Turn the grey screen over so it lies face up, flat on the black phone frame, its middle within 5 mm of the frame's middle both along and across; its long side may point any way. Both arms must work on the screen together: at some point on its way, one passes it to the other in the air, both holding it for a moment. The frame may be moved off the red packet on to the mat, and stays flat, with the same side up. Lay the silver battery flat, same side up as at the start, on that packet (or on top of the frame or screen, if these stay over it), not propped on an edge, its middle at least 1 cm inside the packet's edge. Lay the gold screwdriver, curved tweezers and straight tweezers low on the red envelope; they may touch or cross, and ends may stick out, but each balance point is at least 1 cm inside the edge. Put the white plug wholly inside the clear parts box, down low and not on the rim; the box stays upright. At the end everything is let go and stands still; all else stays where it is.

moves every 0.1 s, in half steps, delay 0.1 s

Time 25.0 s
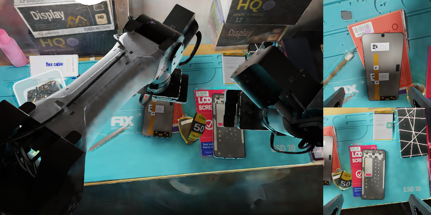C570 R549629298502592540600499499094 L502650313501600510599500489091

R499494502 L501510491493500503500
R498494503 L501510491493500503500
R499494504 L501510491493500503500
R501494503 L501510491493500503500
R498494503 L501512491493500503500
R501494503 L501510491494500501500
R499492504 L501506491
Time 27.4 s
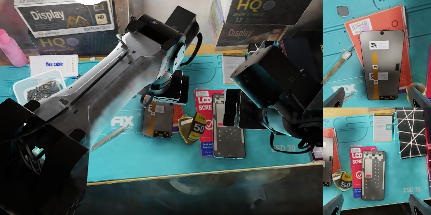C570 R549628299502591541600499498094 L503651312501600507599500489091

hold
hold
L507520490499496502500
L514534483499494502500
L515538481499494502500
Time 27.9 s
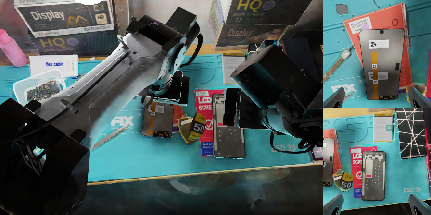C570 R549628299502591541600499498094 L503652309499600505600501490091

L514536490503494499500
L509534504504494498500
L503528509506496499500
L504524512
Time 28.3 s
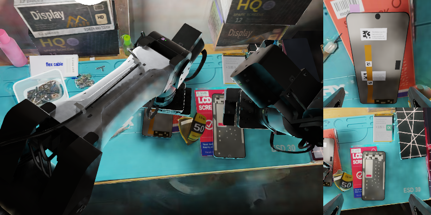C570 R549628299502591541600499498094 L505657307499600505600501492091

L503524509
L502526508
L500522507
L500520507
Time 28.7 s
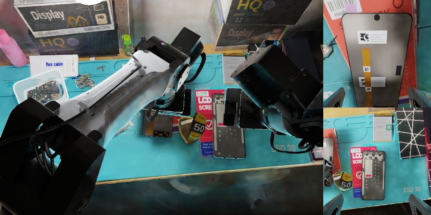C570 R549628299502591541600498498094 L505660307500600505600501492091

L500520507
L498518506
L497518505
L498518503
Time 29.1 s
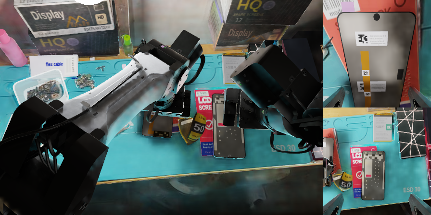C570 R549628299502591541600498498094 L505662307500600506600501492091

L498514503
L498512506
L498510506
L498510506
